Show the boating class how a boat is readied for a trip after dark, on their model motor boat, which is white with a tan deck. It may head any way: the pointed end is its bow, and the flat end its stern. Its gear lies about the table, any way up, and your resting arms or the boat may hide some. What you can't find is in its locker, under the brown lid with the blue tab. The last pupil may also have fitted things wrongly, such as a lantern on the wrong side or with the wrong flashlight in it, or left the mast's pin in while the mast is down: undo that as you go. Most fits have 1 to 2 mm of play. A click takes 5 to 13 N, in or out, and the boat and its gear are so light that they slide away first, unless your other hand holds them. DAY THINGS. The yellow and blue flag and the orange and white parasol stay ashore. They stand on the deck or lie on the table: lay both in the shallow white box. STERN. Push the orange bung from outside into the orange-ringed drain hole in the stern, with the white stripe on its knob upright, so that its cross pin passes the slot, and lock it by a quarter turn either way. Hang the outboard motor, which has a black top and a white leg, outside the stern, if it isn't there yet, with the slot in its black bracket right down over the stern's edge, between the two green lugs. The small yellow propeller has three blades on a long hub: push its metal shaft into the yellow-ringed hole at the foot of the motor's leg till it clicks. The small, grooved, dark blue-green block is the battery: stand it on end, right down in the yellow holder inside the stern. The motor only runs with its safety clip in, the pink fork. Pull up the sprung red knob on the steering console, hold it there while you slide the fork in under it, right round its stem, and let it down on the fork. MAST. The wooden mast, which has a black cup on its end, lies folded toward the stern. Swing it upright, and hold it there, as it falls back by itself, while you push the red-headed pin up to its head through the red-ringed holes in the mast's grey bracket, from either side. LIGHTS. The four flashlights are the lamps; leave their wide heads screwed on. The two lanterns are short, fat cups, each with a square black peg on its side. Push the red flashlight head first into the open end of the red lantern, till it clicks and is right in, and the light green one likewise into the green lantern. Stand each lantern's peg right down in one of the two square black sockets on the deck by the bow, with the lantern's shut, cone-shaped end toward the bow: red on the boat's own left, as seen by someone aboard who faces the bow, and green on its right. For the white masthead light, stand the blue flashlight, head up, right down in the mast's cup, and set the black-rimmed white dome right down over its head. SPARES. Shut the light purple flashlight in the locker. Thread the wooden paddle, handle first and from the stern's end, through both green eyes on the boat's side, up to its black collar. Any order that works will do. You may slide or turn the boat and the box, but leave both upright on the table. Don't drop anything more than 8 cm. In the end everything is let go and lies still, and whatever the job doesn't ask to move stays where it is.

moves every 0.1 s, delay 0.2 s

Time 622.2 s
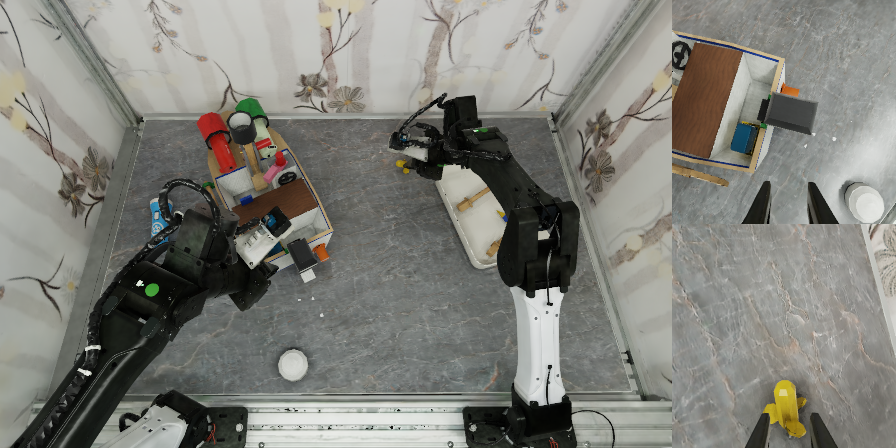C563 R541701391454580540520465592026 L475665307542578545566508425026

R499502499
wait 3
R496506501501499500500
R493510502502498499500
R493510502
R493510504
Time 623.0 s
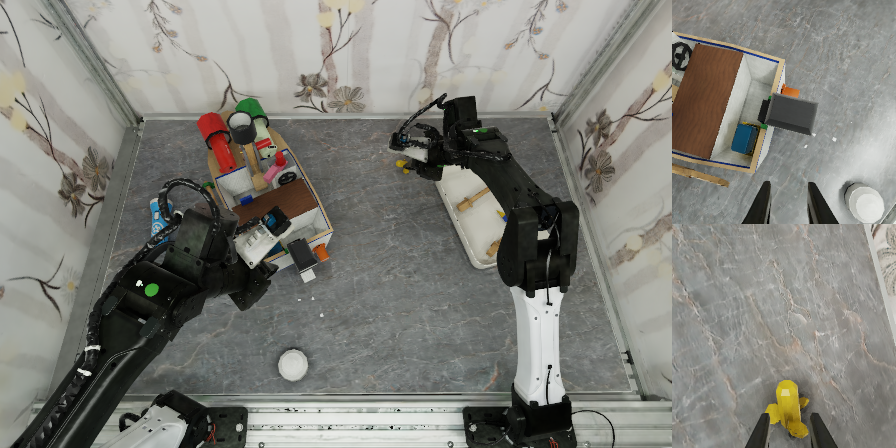C563 R541702391455580540520466592026 L475665308543578546566508425026

R492508505
R491507507
R491506507
R493506508
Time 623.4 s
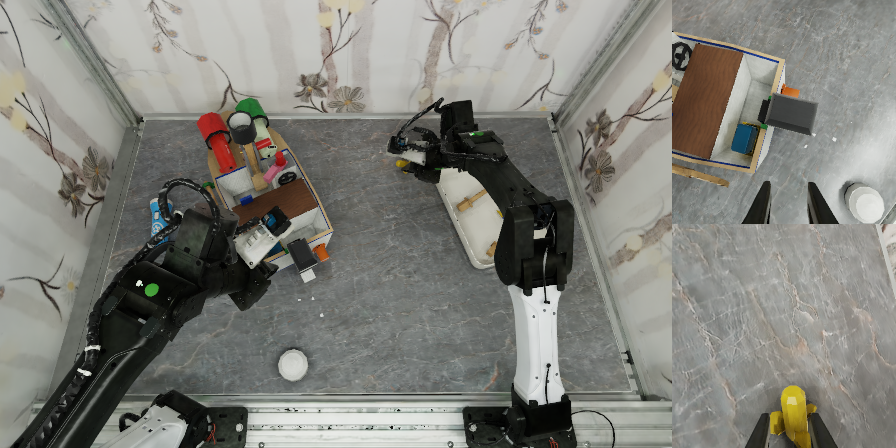C563 R541706392454580539519466592026 L475665308543578546566508425026

R495506508
R496505507
R497504505
R498503504
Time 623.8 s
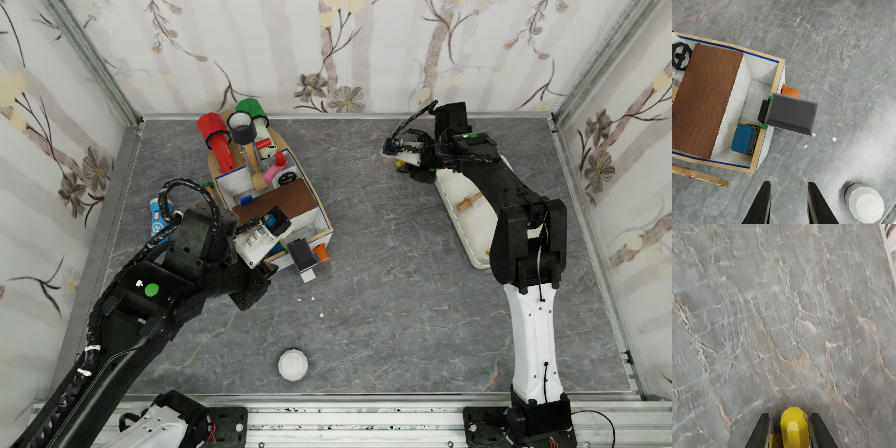C563 R538708393454579539518465592026 L475665308543578546566508425026

R498502503
R498502503
R498502502
R498502502
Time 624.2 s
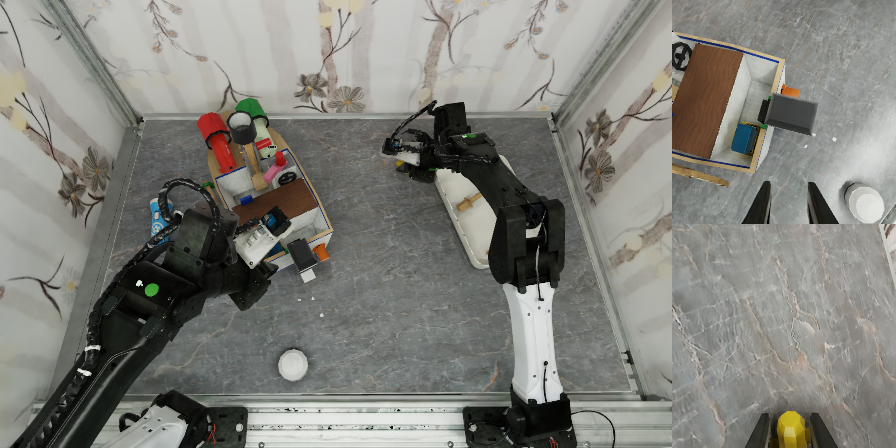C563 R538708393454579540518464592026 L475665308543578546566508425026

R498501502
hold
hold
hold
hold
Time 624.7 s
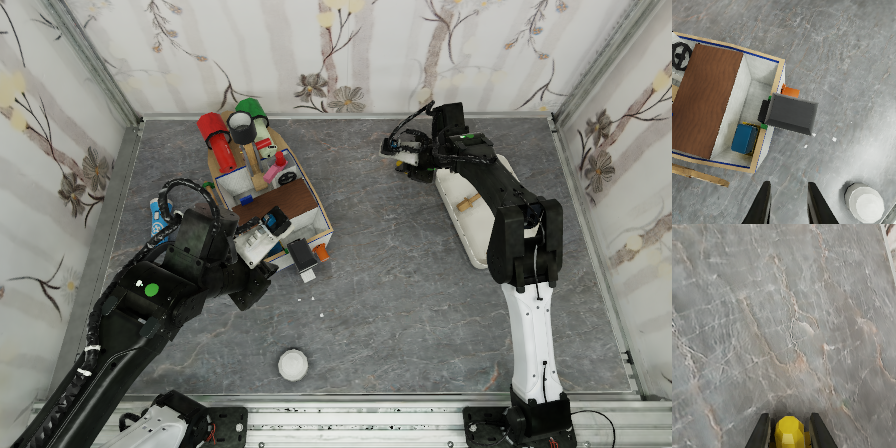C563 R538709394455580540518464591026 L475665308543578546566508425026

hold
R500499500500500501473
R500499500500500500473
R500501498499500500483
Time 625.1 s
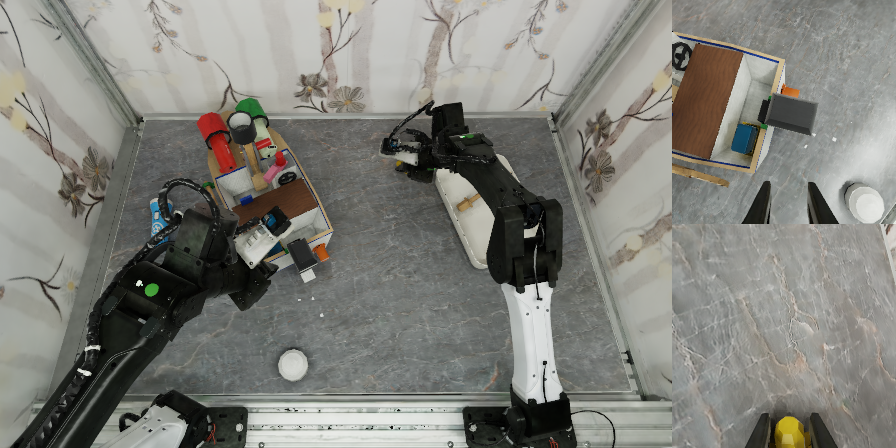C563 R538709394455579541519464591021 L475665308543578546566508425026

R500501498499500500483
R500501498499500500483
R500501498
R500501498
R500501498
R500501498
R500501498
R500501498
R500501498
R500501498
R500501498
R500501498
R500501498
R500501498
R500501498
R508491492
R515482486
R510479472499497500490
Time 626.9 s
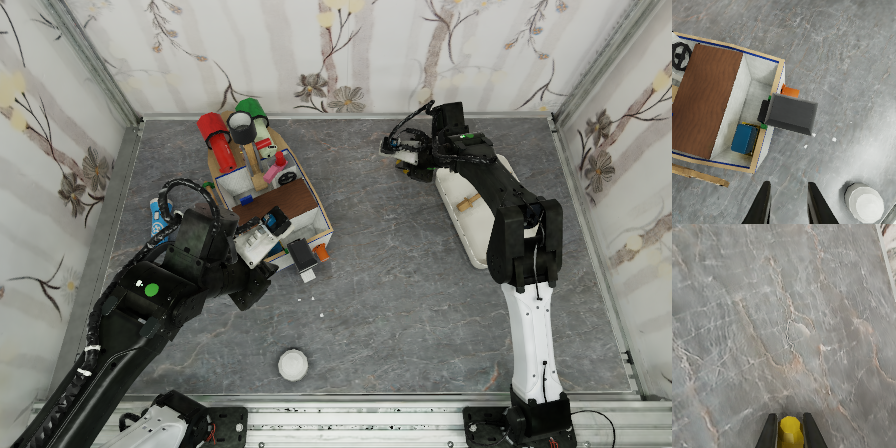C563 R538708395455579541519463591017 L475665307543578546566508425026

R501475465500495500490
R498475474503495501490
R492474476505494502490
R486473476507493502490
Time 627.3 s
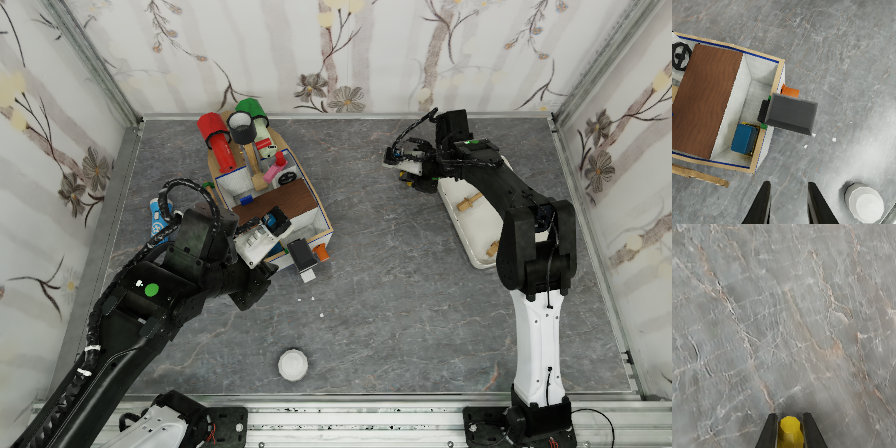C563 R540708383455583534517470594017 L475665307543578546566508425026

R481473472508492503490
R478473471509491503490
R477472473510491504490
R479472475510491504490
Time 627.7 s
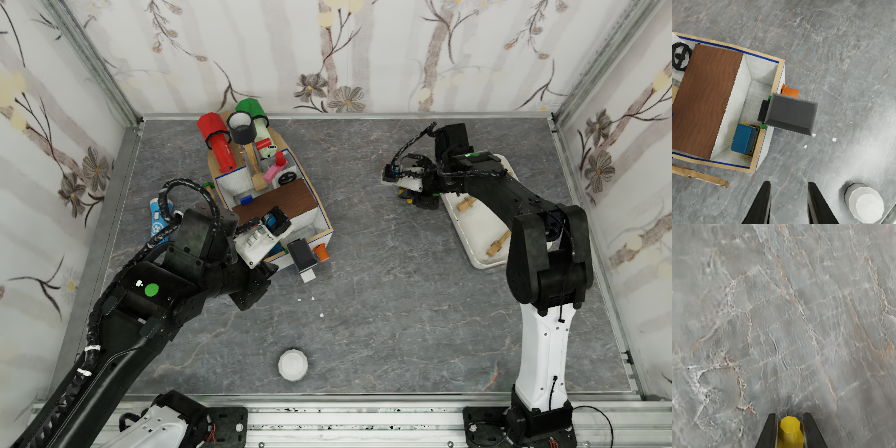C563 R537708370455585528512475596017 L475665308543578546566508425026

R478471476510491504490
R478471476511491505490
R478470477511492505490
R477470477511492505490
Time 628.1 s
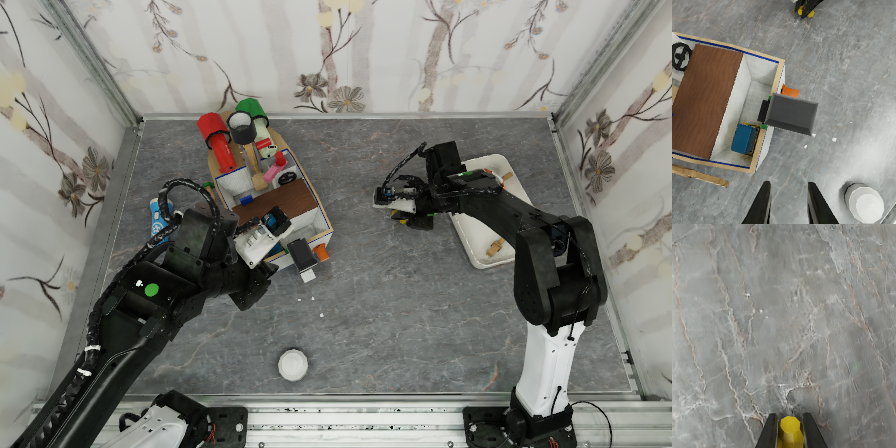C563 R532708356453585522505478597017 L475665308543578546566508425026

R477469478511492506490
R477470479511492506490
R478473478511493506490
R478475481510493506490
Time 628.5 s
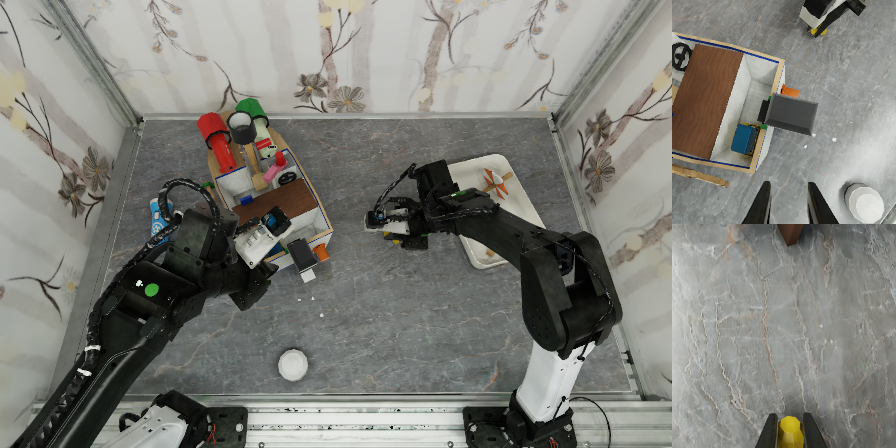C563 R527707342452586517497479598017 L475665308543578546566508425026

R479477484510494507490
R484476497510497507490
R487481503510498507490
R488485507510499507490
